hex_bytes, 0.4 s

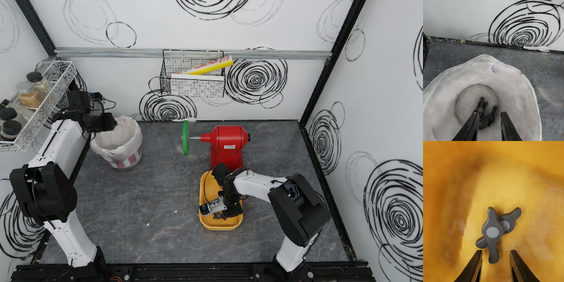R 64 855 354, -12 99 -4, -30 0 95, 32. L -403 653 641, 11 73 68, 98 -18 3, 26. Camera 883, 1 76 64, 100 -1 0

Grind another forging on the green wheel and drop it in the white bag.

8097FF802800800800A20800800800800800800B2F
